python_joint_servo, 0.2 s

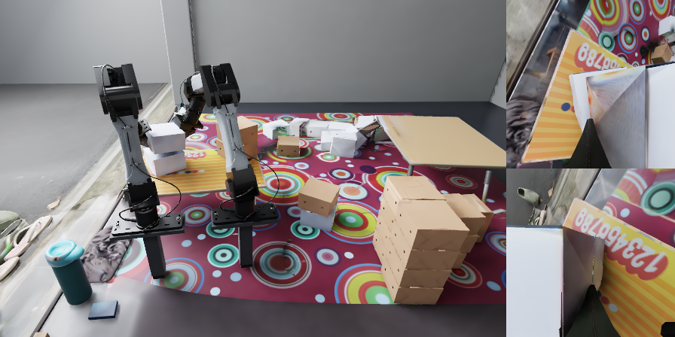R joints 17 120 99 -55 -25 -6, 416 54 304, 9 47 -88, 45 -80 -39, 0. L joints 15 93 64 -41 22 -9, 362 182 312, 42 -26 -87, 26 -88 40, 0. Camera -765 -50 822, 86 -14 -50, -16 -99 0
right.servo_j([0.289, 2.090, 1.728, -0.966, -0.436, -0.105])
right.gripper.move(0.000)
left.servo_j([0.270, 1.615, 1.121, -0.709, 0.377, -0.155])
left.gripper.move(0.000)

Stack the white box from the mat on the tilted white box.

right.servo_j([0.336, 2.115, 1.702, -0.933, -0.501, -0.105])
left.servo_j([0.272, 1.636, 1.071, -0.679, 0.474, -0.151])
